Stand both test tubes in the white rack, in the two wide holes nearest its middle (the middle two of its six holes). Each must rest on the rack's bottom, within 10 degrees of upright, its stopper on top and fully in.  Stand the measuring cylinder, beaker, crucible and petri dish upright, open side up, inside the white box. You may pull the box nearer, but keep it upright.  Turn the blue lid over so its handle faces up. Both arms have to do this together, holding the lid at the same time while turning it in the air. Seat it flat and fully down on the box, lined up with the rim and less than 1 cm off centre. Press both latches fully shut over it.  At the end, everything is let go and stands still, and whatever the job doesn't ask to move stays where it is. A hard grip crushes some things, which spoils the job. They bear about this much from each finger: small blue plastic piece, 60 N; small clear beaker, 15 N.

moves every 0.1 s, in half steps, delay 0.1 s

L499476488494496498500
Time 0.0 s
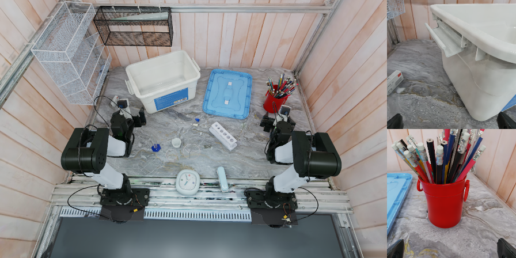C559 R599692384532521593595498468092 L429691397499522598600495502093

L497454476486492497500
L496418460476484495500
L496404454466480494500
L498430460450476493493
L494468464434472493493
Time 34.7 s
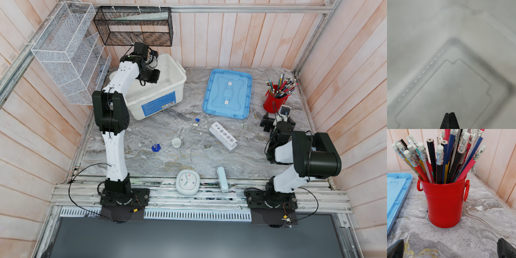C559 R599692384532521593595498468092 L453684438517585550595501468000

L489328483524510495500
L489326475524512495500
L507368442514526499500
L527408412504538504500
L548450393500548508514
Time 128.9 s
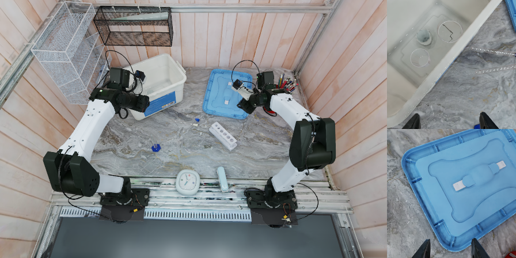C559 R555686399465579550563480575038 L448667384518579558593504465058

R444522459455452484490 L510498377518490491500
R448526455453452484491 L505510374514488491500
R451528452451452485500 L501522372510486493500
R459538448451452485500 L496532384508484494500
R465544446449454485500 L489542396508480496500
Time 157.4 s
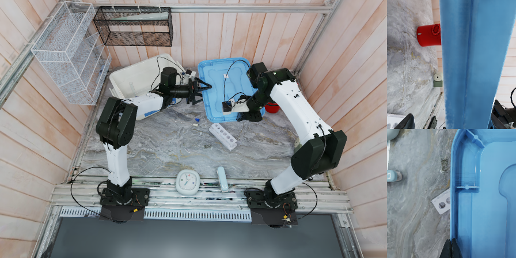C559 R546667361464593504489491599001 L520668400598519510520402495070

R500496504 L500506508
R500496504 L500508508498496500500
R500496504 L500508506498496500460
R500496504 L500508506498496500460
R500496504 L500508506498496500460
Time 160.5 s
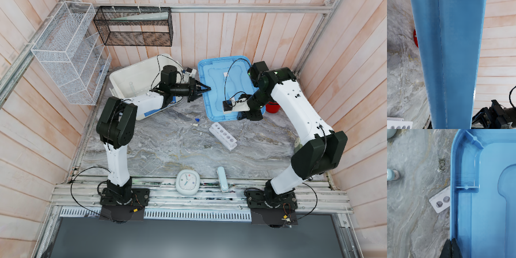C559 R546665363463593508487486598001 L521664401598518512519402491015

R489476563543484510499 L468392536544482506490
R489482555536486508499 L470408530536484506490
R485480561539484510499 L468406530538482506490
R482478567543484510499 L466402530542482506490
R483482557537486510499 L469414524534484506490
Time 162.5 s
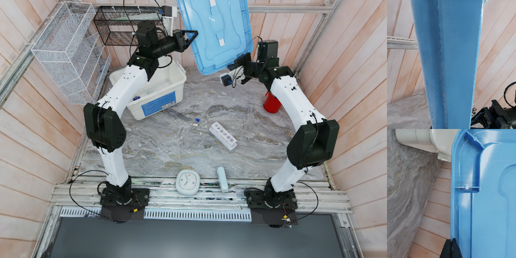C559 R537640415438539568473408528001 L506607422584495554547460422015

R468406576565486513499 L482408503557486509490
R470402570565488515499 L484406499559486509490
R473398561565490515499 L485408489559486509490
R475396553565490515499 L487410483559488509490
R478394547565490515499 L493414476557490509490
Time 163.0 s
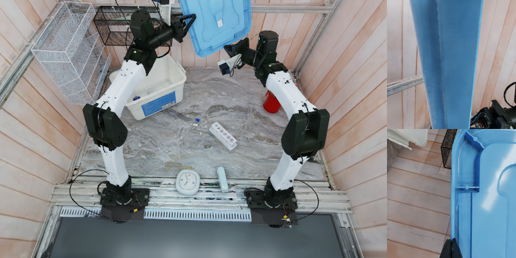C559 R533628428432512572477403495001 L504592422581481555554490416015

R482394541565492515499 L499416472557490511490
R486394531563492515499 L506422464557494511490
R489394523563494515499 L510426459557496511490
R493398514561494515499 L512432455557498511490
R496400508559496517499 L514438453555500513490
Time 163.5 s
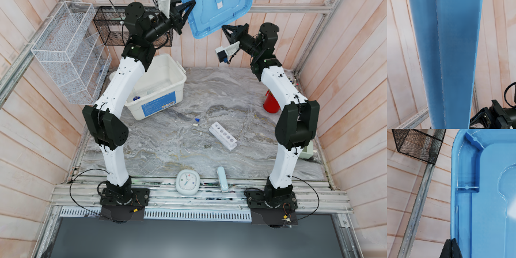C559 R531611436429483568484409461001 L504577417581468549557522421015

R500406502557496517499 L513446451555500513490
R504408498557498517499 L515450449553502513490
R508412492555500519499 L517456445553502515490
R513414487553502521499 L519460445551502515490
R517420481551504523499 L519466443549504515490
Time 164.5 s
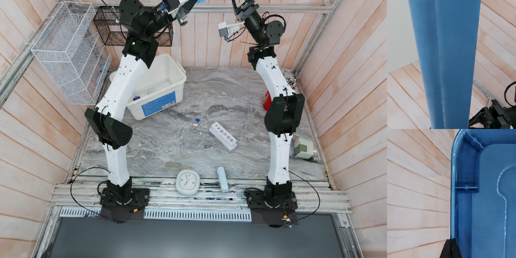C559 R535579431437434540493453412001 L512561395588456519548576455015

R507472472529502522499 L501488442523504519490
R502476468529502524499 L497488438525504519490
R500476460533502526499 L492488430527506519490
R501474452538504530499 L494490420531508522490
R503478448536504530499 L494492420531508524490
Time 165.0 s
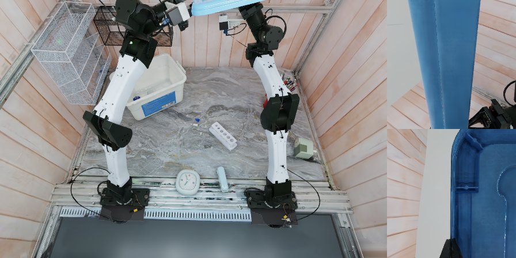C559 R537571424444421526494473404001 L513560385592462507539588473015

R502490464525502527499 L493494436519506519490
R502498470519500525499 L493498446515504517490
R501506480515500523499 L494504456509504518490
R499510486511498521499 L494504464507502518490
R498512496507496518499 L493504474501500514490
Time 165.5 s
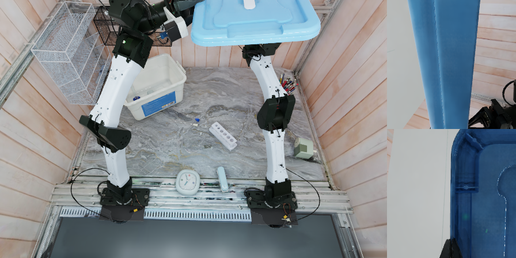C559 R538564413455411508491495401001 L514559373596472495528596493015

R498518504503496516499 L499514490493500512490
R499524514499494514499 L504520504489500513490
R497526518495494514499 L502518508487498511490
R491528524492492508499 L501516514484498507490
R488534533488492505499 L501518520482496505490
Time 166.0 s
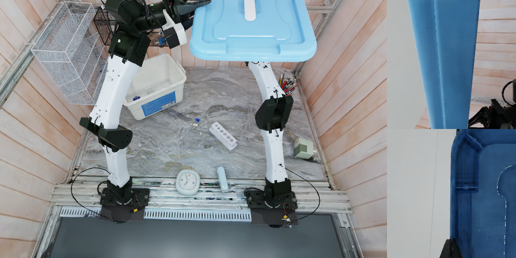C559 R539563409458409503489502401001 L514560369597476491524597500015

R484540539486490501499 L501516526482496505490
R480538537484490501499 L499514524482496503490
R480538537484490501499 L499512524480496503490
R480538537484490501499 L499512524480494503490
R480530533486490501499 L497506518482496503490
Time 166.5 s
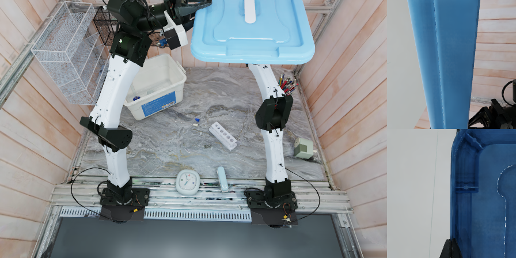C559 R540564410459409503489502401001 L515561370597477491523597500015

R480528531486490501499 L497506518482496503490
R480528531486490501499 L497506518482496503490
R480528531486490501499 L497506518482496503490
R480528531486490501499 L497506518482496503490
R480528531486490501499 L497506516482496503490
R480528531486490501499 L497506516484496503490
R481526527486490501499 L499504514486496501490
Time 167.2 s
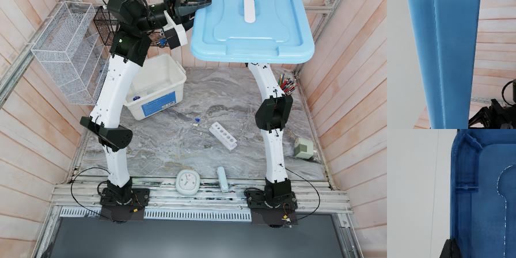C559 R539565411459409504489501401001 L514561371597477492523597498015

R485522523490492501499 L499502510488496501490
R491512513494494500499 L502502504490500501490
R496506504 L502500498494502500490
R496502502 L502500496
R496502500 L502498494
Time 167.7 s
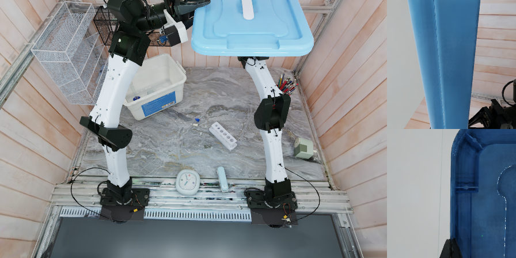C559 R538568414460409507492496400001 L514562374597478495522597495015

R496502500 L502498494
R496502500 L502498494
R496502500 L502498494
R496502500 L502498494
L502498494
L502498494
L502498494
L502498492
L502498492
L502498492
L502498492
R498498496 L501498490
R498498496 L501498490
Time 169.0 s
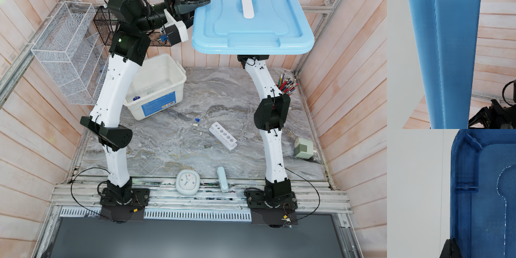C559 R538568415460409507493495400001 L514562374597477496522597494015

R498498496 L501498490
R498496494 L501498490
R498496494 L501498490
R498496494 L501498490
R498496494500500498528 L501498488
R498496494500500498528 L499498490
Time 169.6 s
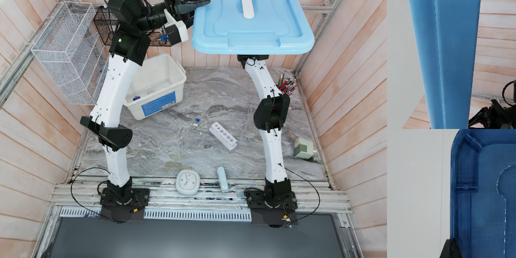C559 R537568414459409506494496400005 L514562374597477496522597493015

R502496500500504500518 L500498492
R521494517494510504500 L500498492
R527494521494514504500 L500500492
R525494521494514504500 L500500494
R538492506498514506500 L500500494
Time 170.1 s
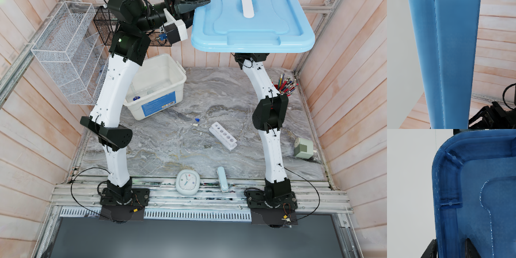C559 R534569411456410502500498400028 L514562374597477496522597490015

R550490489502514506500 L500500494506500500490
R552498495492508506500 L500498492508500500490
R554498499486504509500 L495492490512498497490
R544490504476496509500 L495486488516498495490
R541486514468492510500 L493482488518498495490
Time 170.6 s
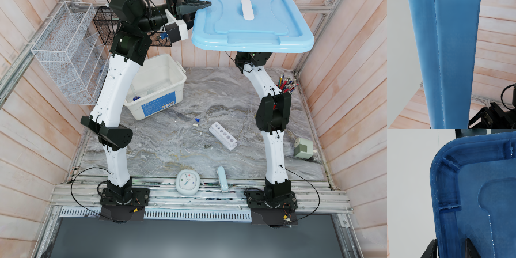C559 R534575412455411506506490401028 L515564375598480496519597484015

R535482524460488510500 L493480486520496493490
R532480532454486508500 L493478484520496493490
R526482535452484507500 L491478484520496493490
R520486537448484505500 L491478484520496493490
R516494539448484503500 L491480484520498495490
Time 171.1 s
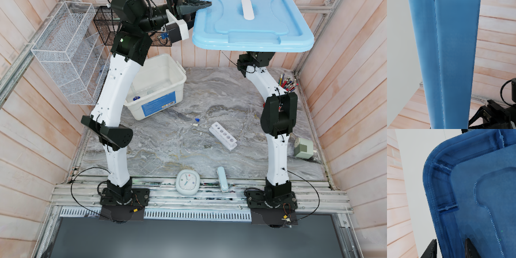C559 R533575412452413515521472406028 L515564375598479496520597485015

R514502541446482501500 L491482482518498495490
R514510545446484501500 L493482480518500495490
R515518547444484503500 L493484480516500497490
R519522547442488507500 L493482478516500497490
R521526549441490511500 L491482478518500495490
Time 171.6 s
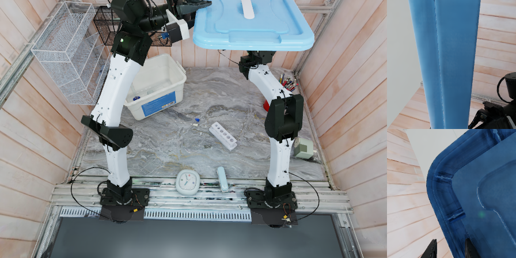C559 R530577415445422529539445426028 L515565376598479497520597484015

R523530547441492511500 L491478476520500495490
R526532545443492513500 L489474475522500493490
R528536541443494511500 L488470471522500493490
R528538539443492511500 L486470471524500493490
R526540535442492509500 L474464461528488491490
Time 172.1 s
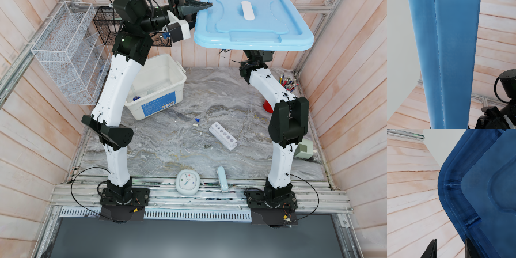C559 R527582417442430541550429451028 L516566377598480497519597482015

R526540531442492509500 L461458450531478488490
R526546529442492509500 L449460445535464488490
R529540520446494509500 L437456439537454486490
R533542516447498513500 L433456441541446488490
R535552518445502515500 L435460449541444488490
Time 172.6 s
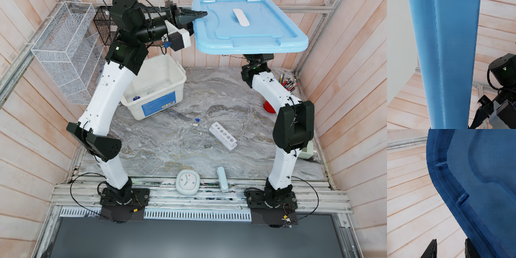C559 R525590418436444553559421487028 L511572376597483516520597484015

R533564518443502515500 L438464461541442488490
R535570520443504515500 L438470469540440490490
R535574518443504515500 L435472473538438490490
R535572514443504513500 L430466472537438488490
R532570508443502511500 L426464470537438488490
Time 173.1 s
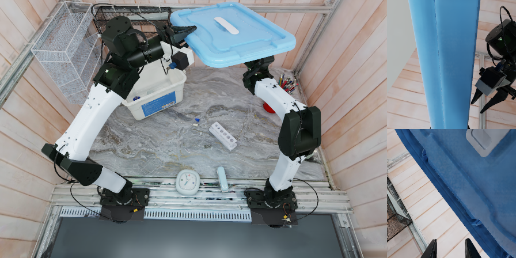C559 R524599417434456560564425516028 L505580375589486543520597490015

R532570504444500511500 L422458468539438488490
R532572500444500511500 L420454470539438486490
R530576498443500511500 L417454474539438486490
R536576496443506513500 L417462480535438486490
R540574492445512513500 L417466484533438486490
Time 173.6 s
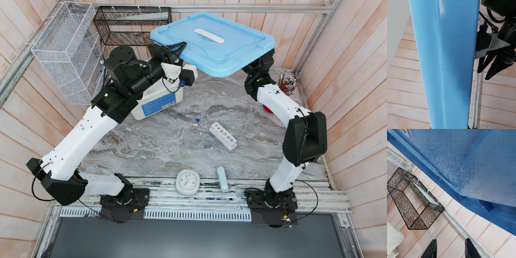C559 R523613414430474566566443548028 L497591374567487573519598500015

R543576488447514513500 L417474486529438486490
R547574485447516515500 L417480486527436487490
R547574481449516515500 L415488488523436489490
R545572480449514513500 L415496490522436491490
R539570474451510513500 L418506496518436495490
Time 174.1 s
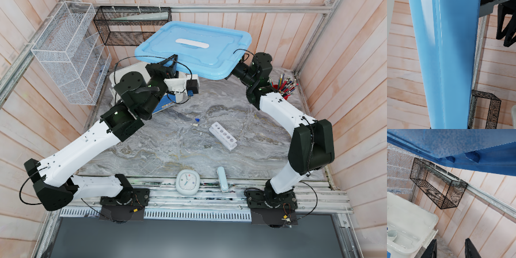C559 R523626409429491570568466565028 L490600374542486589519598506015

R536568470450508511500 L418516500514436497490
R535544478466510508500 L430500498514450499490
R539532482472510507500 L430512506510448501490
R539530482476510505500 L436524507508448504490
R537538486478510501500 L454514502508462500490
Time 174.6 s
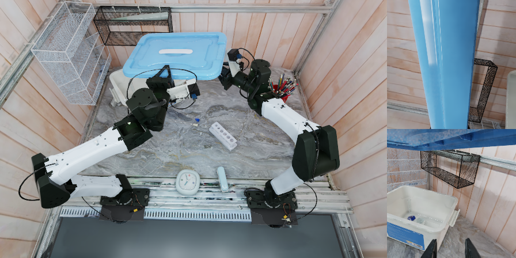C559 R523635403427504569568493573028 L481613377509488599512599511015

R538544492480510499500 L458516500508464498490
R538546498482512497500 L456508496512464491490
R538542500486512495500 L460494492513470487490
R540542508489516491500 L462506500511470489490
R543544516491518488500 L462512504510468491490
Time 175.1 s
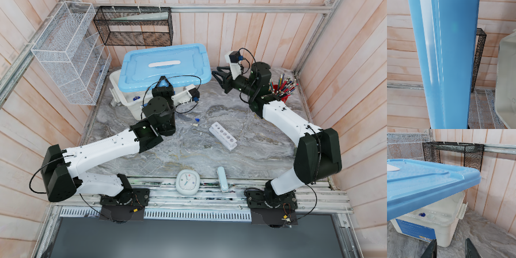C559 R523639401426508567568502574028 L475627380486493599504600508015

R545546520493520486500 L464514506510470491490
R545542518495518488500 L466526510506470496490
R543540518495518488500 L467530514504470496490
R541540516495518488500 L467526516504470496490
R541538516495516488500 L475524521504472494490
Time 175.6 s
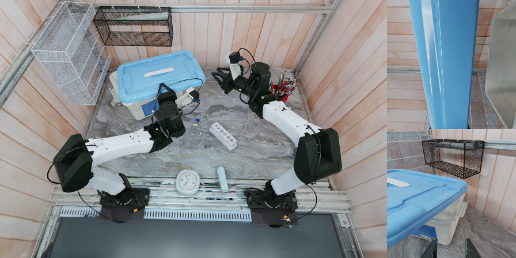C559 R523639401426509567568503574028 L472638383468495594500600505015

R541538518495516488500 L481518523504476494490
R541538516495516488500 L485506521506482492490
R539538516495516488500 L489494517506488494490
R539538516495516488500 L493482514506492492490
R539538516495516488500 L497476512506494494490
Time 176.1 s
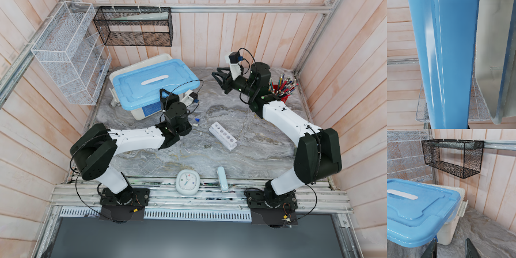C559 R523639401427509567568503574028 L470650388453498588494600499015

R541538516495516488500 L499476512506496496490
R541538516495516488500 L501480512504498498490
R537532514497514488500 L500478508
R531526512499512490500 L499472510504500496490
R531524512499512490500 L499472510504498496490
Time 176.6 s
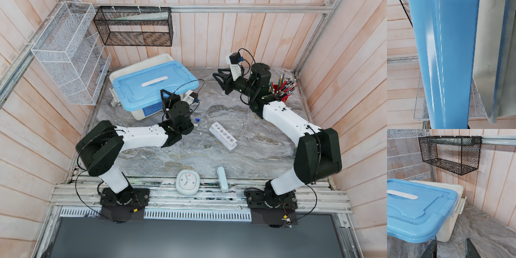C559 R524641401428511568569504572028 L470653389450498587492600497015

R531524512499512490500 L501472510504500496490
R531524510499512490500 L500476504506502494490
R531524510499512490500 L502476500508504492490
R531522510499512490500 L500472500510504491490
R529522511501512490500 L500472500508504494490
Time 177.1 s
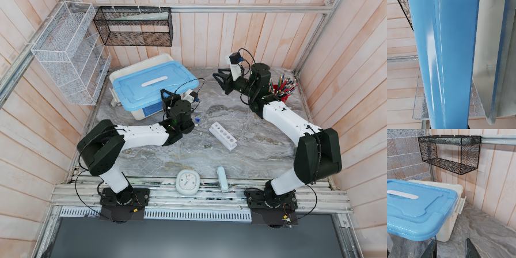C559 R524641402428511568569504572028 L470654390449499586493600497015

R529522511501512490500 L500472500508504494490
R529522511501512490500 L500474500506504496490
R529520511501510490500 L500474500506504498490
R529520511501510490500 L500474500506504498490
R528520509501510490500 L500474500506504498490
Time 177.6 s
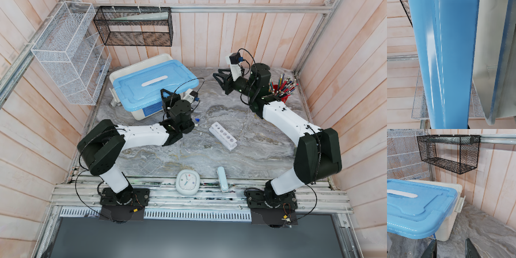C559 R525642402428512569570504572028 L470653390449499586495600498015

R528520509502510492500 L500476498504504498490
R529520511502510492500 L500476498504504498490
R528520509502510492500 L500476498
R529516511502510492500 L500476498504504498490
R529518511502510492500 L500476498504504498490
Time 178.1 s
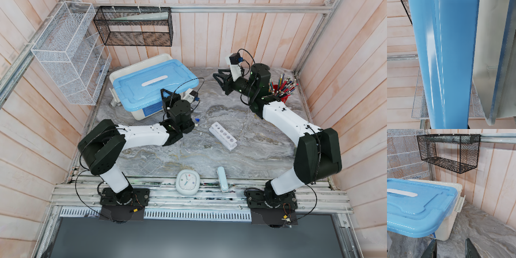C559 R525642402428512569570504572028 L470653390449498586495600499015

R527516511502510492500 L500476498504504498490
R527516511502510492500 L500476498504504498490
R529516511502510492500 L500478498504504498490
R529516511502510492500 L498478498504504496490
R529516511502510492500 L498482498504504496490
R529516511502510492500 L500486500504504496490
